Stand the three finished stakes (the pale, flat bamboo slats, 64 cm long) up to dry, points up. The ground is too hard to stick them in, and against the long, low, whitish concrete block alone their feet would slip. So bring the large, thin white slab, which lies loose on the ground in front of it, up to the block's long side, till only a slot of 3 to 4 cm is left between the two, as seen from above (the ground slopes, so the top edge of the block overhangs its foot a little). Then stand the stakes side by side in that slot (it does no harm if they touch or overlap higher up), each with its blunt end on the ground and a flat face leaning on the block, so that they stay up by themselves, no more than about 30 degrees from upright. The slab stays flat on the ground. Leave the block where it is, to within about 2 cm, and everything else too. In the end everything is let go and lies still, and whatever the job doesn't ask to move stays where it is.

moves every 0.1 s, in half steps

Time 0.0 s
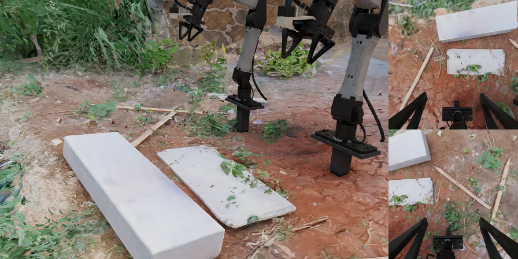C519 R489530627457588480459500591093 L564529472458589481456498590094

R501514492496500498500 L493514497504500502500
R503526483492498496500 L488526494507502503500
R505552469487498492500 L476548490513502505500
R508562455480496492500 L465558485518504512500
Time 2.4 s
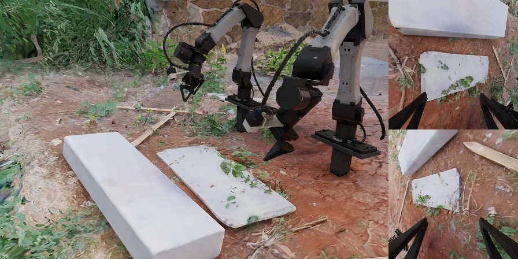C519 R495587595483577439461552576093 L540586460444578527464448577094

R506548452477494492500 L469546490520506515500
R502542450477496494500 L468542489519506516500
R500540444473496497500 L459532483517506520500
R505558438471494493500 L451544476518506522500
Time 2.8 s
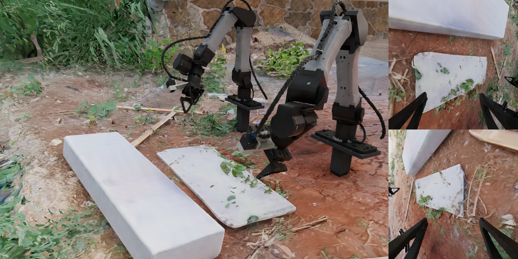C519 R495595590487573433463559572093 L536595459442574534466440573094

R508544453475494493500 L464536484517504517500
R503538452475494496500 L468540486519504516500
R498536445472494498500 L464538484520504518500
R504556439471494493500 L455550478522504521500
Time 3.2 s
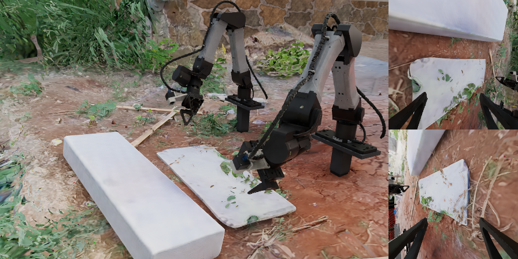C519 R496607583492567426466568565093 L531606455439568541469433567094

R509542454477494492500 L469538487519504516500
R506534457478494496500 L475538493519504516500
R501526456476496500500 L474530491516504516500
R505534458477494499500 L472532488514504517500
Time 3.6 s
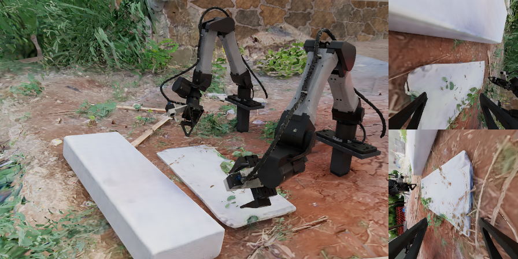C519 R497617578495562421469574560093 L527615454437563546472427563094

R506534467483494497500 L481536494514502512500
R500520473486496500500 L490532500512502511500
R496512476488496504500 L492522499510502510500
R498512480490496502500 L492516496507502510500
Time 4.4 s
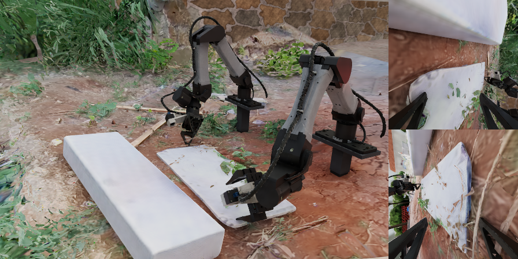C519 R497624575495557418469577556093 L525622453436559549474423559094

R508512490 L496522501503502505500
R510518493 L494528499
R511518495 L496528498
R512518496501496494500 L496526498
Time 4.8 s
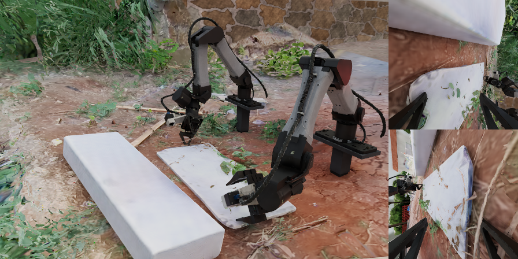C519 R496624574494555416466578553093 L525622453435557550475422557094

R514518500503496493500 L497524500
R514518500504498492500 L497522500
R517520500504498492500 L497522500
R516520501504498492500 L497522500
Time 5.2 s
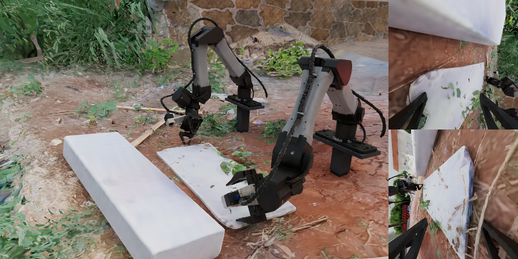C519 R495623573495554416466578553093 L525622453435557550475422557094

R517518503504498492500 L497522500
R516518506504498492500 L497522500
R516518506506500491500 L497522500
R516518506506500491500 L497522500
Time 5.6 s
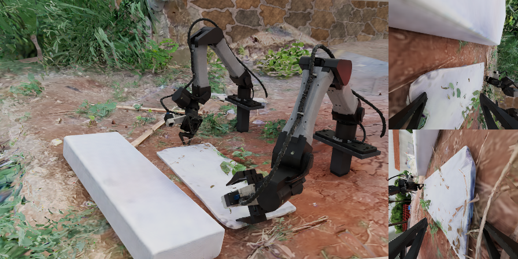C519 R495623573495553415465579551093 L525622453435557550475422557094

R515518507507500493500 L497522500
R516518509507500493500 L497522500
R513516505506500491500 L508536501498502497500
R512516504506500491500 L518552505498502490500
R510512500506500491500 L534576510497502478500
R507510500507500493500 L550600516495502465500
R507510500507500493500 L553600517495502465500
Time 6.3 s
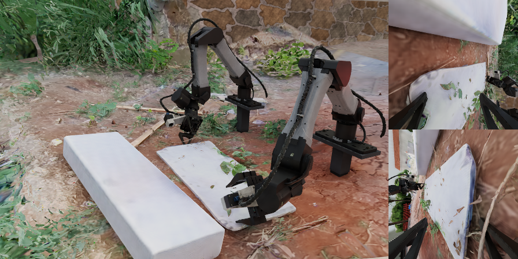C519 R495623572496553415465579551093 L525624453435558549475423558093

R506508498507502493500 L559600517497500461500
R505504497507502493500 L562602522499500460500
R507504493505502494500 L562600522499500460500
R509502489505502494500 L562600522499500460500
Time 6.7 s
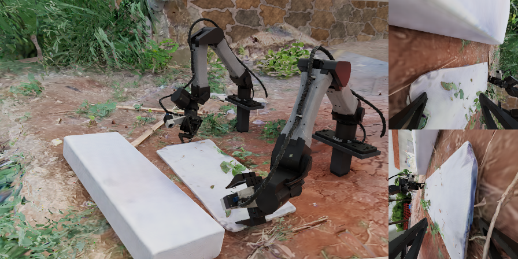C519 R496623570498554416466579551093 L525625453436559549475423559093

R512502486505502494500 L561598521499500460500
R513502484505502494500 L561596521499500460500
R514500485504504495500 L554570518500500468500
R512498486504504495500 L548544516500500476500
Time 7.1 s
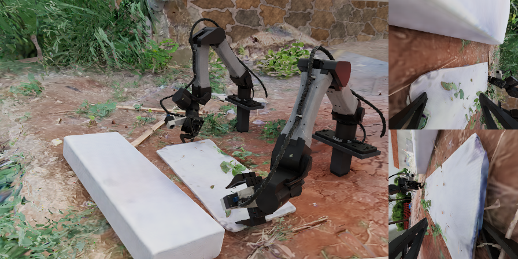C519 R497623567498554416466579552093 L525625453435559549475423559093

R508494494505504497500 L542514515501502484500
R504490499503504498500 L535494512502502489500
R504486502 L530478508505500494500
R504486502 L527476508507498493500
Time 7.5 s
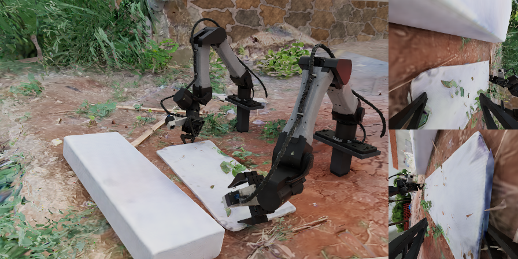C519 R498623566498555416467579552093 L526624453436560548475425561093

R505484504 L527464503509498499500
R505480504 L524452500505500504500
R507476503 L520444498505500507500
R507476503 L517442496502502510500
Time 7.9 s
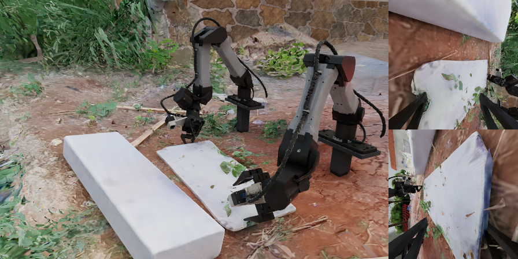C519 R498623566497557418468578554093 L530622453437561549473424559093

R507474503 L510446498502502510500
R506472501 L511456502504502509500
R506470498 L513460505506502508500
R506468498 L518462505506502508500
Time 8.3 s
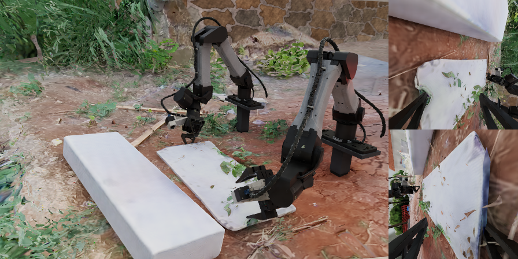C519 R498624567497558419469577556093 L532620452437561548474425560093

R505468497 L519460503506502508500
R505466497494498499500 L517460503506502508500
R505466494493496500500 L510460503506502508500
R505466494493496500500 L503464505506502508500
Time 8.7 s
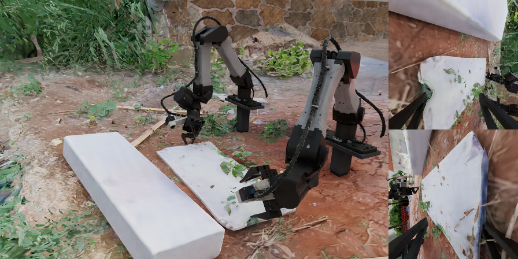C519 R498624567497559419470576557093 L534619452437561549473424560093

R505466494491496501500 L501464504506500508500
R505466494491496501500 L500464503504500509500
R503466490492496503500 L498464504504500509500
R501468487491494504500 L500470503504500509500
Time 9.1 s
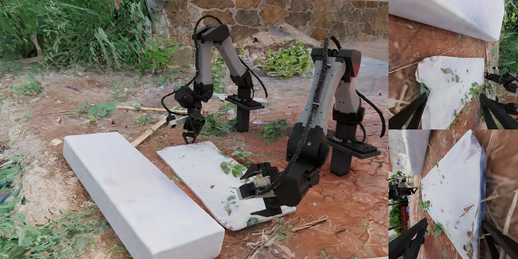C519 R499623568497560420471576558093 L534616452436559549475423559093

R498472487491494504500 L500480503503500505500
R498478487491494504500 L501494504
R498482487491494504500 L502502503
R498482487491494504500
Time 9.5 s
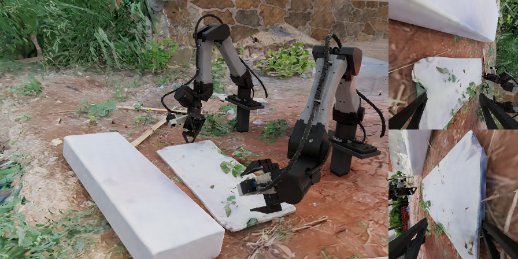C519 R499622568497560420471576558093 L534614452435557550477422558093

R498482487491494504500
R499482488491496504500
R499484488491496504500
R496484488492496506500
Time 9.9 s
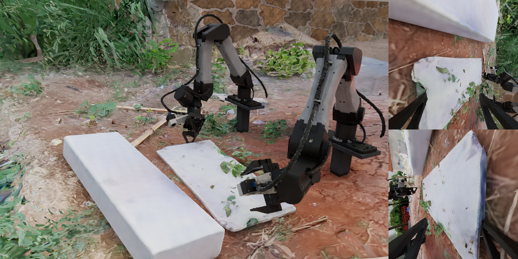C519 R499622568497560420471576558094 L534614452435557550477422558093

R496484488492496506500
R495482489492494506500 L504504502500498500500
R493478490489492505500 L510506503502496499500
R485472489489488508500 L517506507502492499500
R476468487487486509500 L521502502502488499500
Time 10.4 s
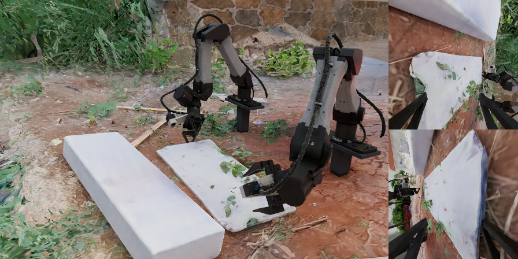C519 R499621568500558419471578556094 L537616455435557551475421556093

R460466482490484510500 L522498499501484502500
R442464477494482512500 L518496495500484503500
R426464471496480515500 L517498496500482503500
R413462466497480519500 L515498497500482503500
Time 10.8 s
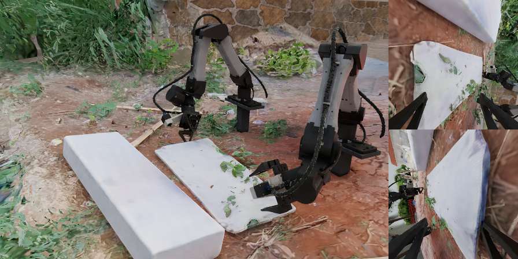C519 R495618566509557418471580553094 L542617457432557547470420552093

R411470470496482522500 L517498496501482502500
R417486480499484520500 L515498494501484502500
R426502488503486515500 L517498493501484502500
R429510493506488513500 L517500496501484502500
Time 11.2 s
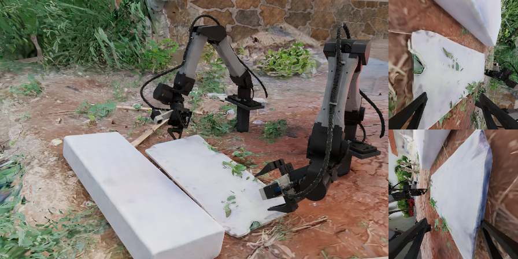C519 R487614561516556419465580548094 L547618458429556543465420548093

R440510498505492514500 L509498496500486503500
R439506496503494515500 L504496492500488503500
R442504497501494516500 L500494490498490504500
R442504497501496516500 L499494488498492504500
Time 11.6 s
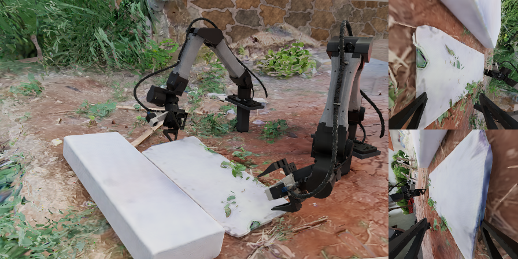C519 R484615560520558421463579548094 L549619459427556540463419546093

R442504497500496517500 L498494490498494501500
R443506499501496516500 L495494489
R444508497500498517500 L494494492
R450512501500498514500 L494496492
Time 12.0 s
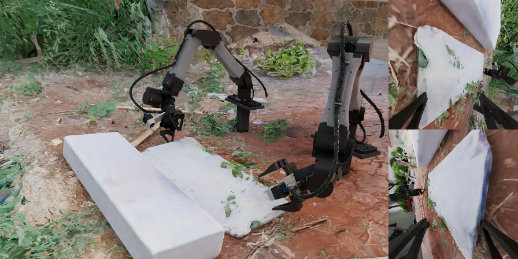C519 R482616559522558422462579548094 L549618459427556539462419545093

R457516505500500514500 L494496492
R459514504500502514500 L495496493
R460512506500502514500 L497498495
R460514506500502514500
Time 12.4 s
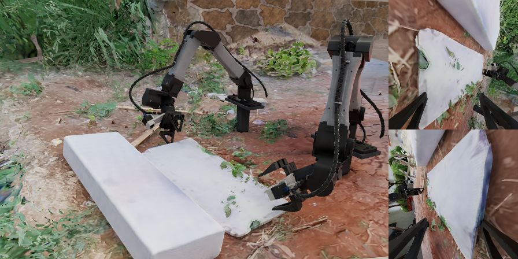C519 R481617559523559422462579548094 L549618458426556538462419545093

R460514506500502514500
R460514506500502514500
R460512506500504514500
R460512506500504514500
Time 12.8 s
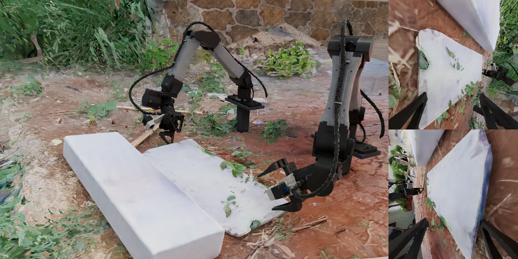C519 R481617559523558422462579548094 L549618458426556538462419545093

R462508505500504514500
R468504503501502512500
R492514506505502504500
R525540519516504489500
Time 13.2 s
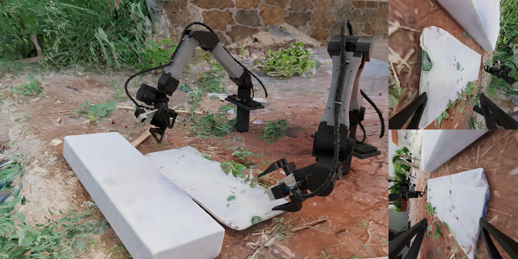C519 R472613557516554417451577541094 L549618458426556538462419545093

R534546525519504482500
R528542522519504485500
R520532518514504488500
R514524512510504490500
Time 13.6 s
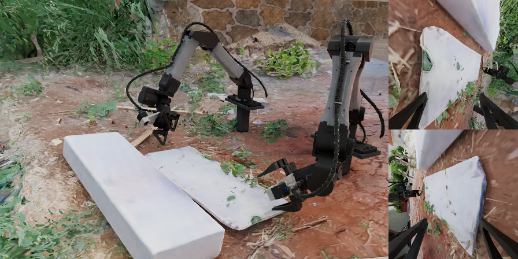C519 R475616559517558420455576546094 L549618458426556538462419545093

R509518509507504493500
R504510502504502495500
R503504500
hold
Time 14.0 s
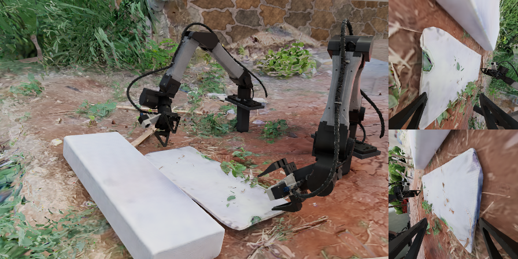C519 R476618560518560422457576549094 L548618458426556538462419545093

hold
hold
hold
R494496499 L493502490498502501500
R490494500498502501500 L486502480497504502500
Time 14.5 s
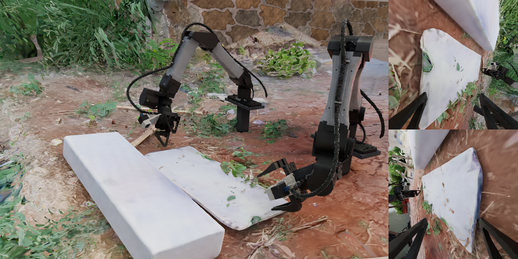C519 R476618560518560422458576549094 L548617456426556537463420547093

R483490500497504502500 L474506460495508503500
R474486501495506503500 L468516454497512502500
R468484500495506503500 L473534465500512500500
R461480503495508506500 L482542481503510498500
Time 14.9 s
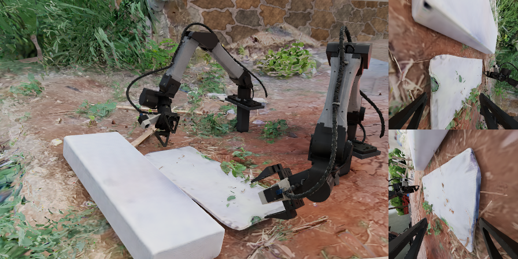C519 R475618561517560422460577550094 L541616445425556535468422554093

R455476502493508507500 L493554507509508496500
R454474501493508507500 L498562518509506496500
R459474497493506507500 L500562524509504496500
R463476496493504507500 L501558522508502497500
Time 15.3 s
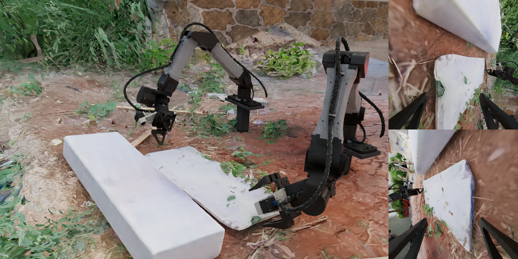C519 R472617562514559421461577551094 L540622445427556538468421553093

R472482495493502507500 L496542522
R478484496495502506500 L492530523
R481486497495502506500 L489522532
R482486495495502506500 L485520542506500498500
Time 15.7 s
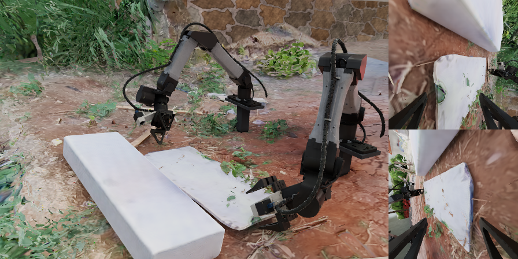C519 R470616562513559420461577551094 L538625448427556539469422554093

R482486495495500506500 L485516545508498497500
R482486495495500506500 L482506537
R485488496496500505500 L484488523
R488490496 L489474512
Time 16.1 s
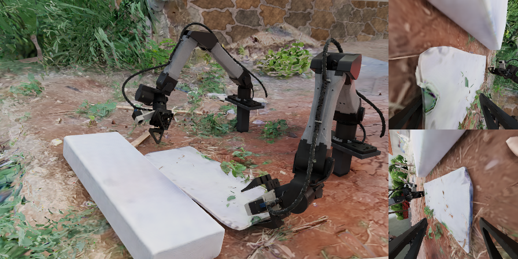C519 R468615561511558420460577550094 L536628454428556541467421551093

R496494498 L492472503
L494464502
L493458505
L493452505
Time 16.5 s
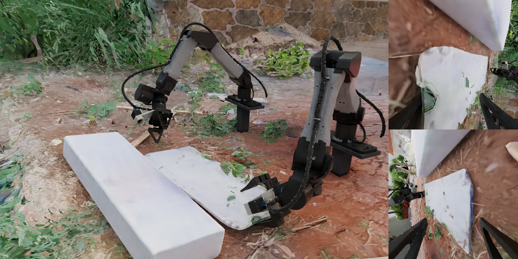C519 R468614561511558419460577550094 L537627454429558539465422552094

L492448506500500507500
L489444505500500507500
L489442505501502509500
L489446505502502510500
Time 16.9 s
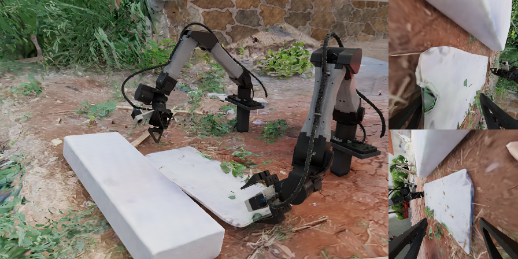C519 R468614561511558419460577549094 L537626455430560539463423552094

L489450505502502510500
L488452504502502510500
L488452504502502510500
L488452504501502512500
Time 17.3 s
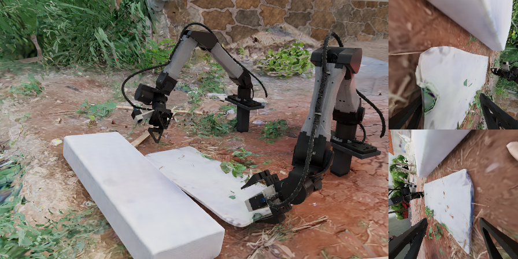C519 R468614561511558419460577549094 L537625455430560539463423552094

L485452503502502513500
L485456503502502513500
L488466504504502512500
L487476502502502510500
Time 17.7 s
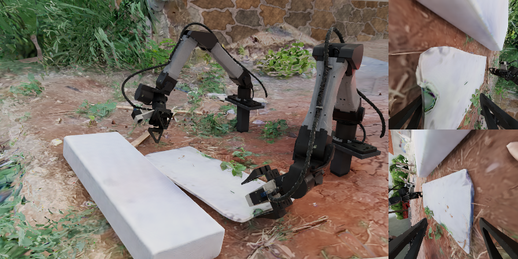C519 R468614561511558419460577549094 L537622455430560538463423552094

L487482502502502510500
L487482502502502510500
L487484502502502510500
L482484505502504513500
L479486508502504513500
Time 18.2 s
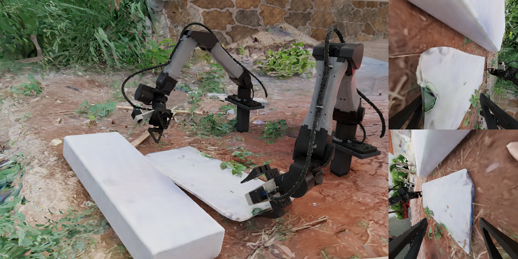C519 R468614561511558419460577549094 L537621454429559538464423552094

L470488513504506512500
L465490520502510513500
L458494524502512513500
L452496529504514512500
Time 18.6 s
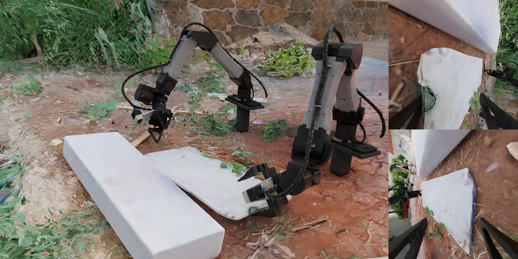C519 R468614561511558419460577549094 L534619454426556538467422553094

L452502536505514511500
L455510541507514507500
L465522544510514503500
L469530546513514501500
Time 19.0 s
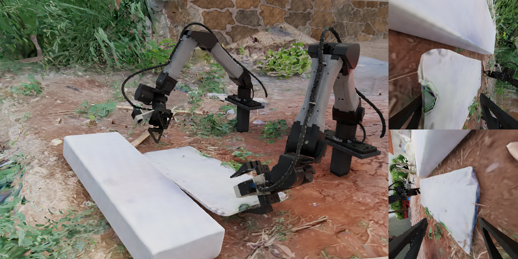C519 R468614561511558419460577549094 L528616452424554537472422556094

L478540542513514498500
L485548542515514497500
L496552539514512495500
L503552539514512495500
